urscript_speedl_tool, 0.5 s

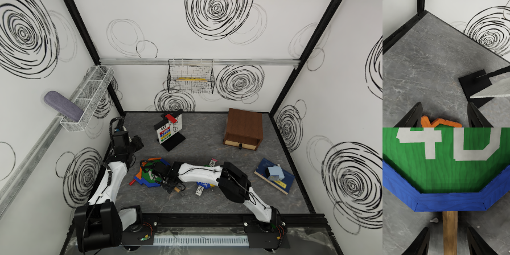R -108 878 325, -20 97 16, 62 0 79, 47. L -298 718 495, -8 59 80, 88 -35 34, 59. Camera 894, 1 77 64, 100 -1 0

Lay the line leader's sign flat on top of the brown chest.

speedl(in_tool([0.000, 0.000, 0.000, -0.01, 0.00, 0.00]), a=5) # right
rq_move(249) # right
speedl(in_tool([0.000, 0.000, 0.000, 0.00, 0.00, 0.00]), a=5) # left
rq_move(93) # left
